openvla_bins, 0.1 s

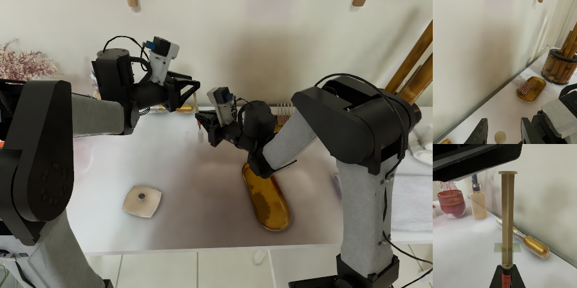R -45 -78 660, -80 -43 42, 60 -59 55, 9. L -60 -150 588, 79 -35 50, 60 52 -60, 34. Camera 558, 4 -65 -76

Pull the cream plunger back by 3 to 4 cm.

128 128 128 128 128 128 0 121 133 125 126 128 128 95
